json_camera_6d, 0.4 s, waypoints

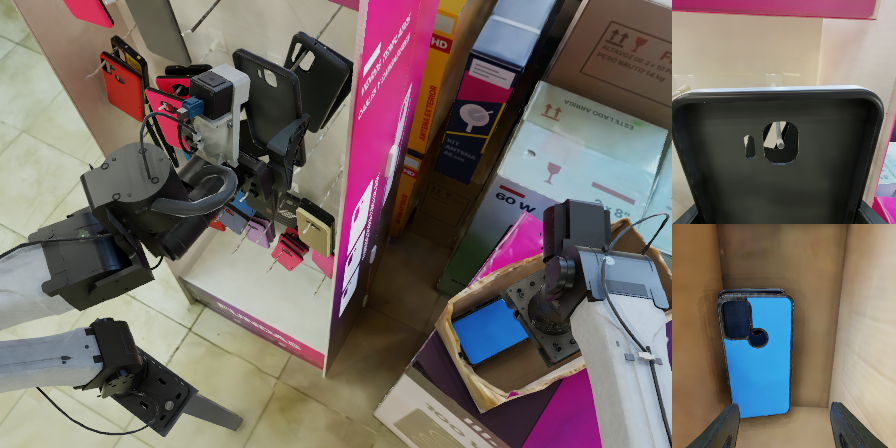R 277 141 696, 14 37 92, 44 81 -39, 61. L -69 -127 553, 55 -75 36, 84 49 -24, 77. Camera 809, 0 -44 -90
{"right": {"position": [0.277, 0.141, 0.696], "rotation": [0.885, -0.462, 0.051, 0.444, 0.807, -0.389], "gripper": 0.061}, "left": {"position": [-0.069, -0.127, 0.553], "rotation": [-0.007, -0.434, -0.901, 0.835, 0.493, -0.244], "gripper": 0.077}}

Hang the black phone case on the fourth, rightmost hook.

{"right": {"position": [0.294, 0.137, 0.723], "rotation": [0.895, -0.444, 0.052, 0.437, 0.843, -0.313], "gripper": 0.061}, "left": {"position": [-0.066, -0.129, 0.560], "rotation": [0.005, -0.438, -0.899, 0.836, 0.495, -0.237], "gripper": 0.062}}
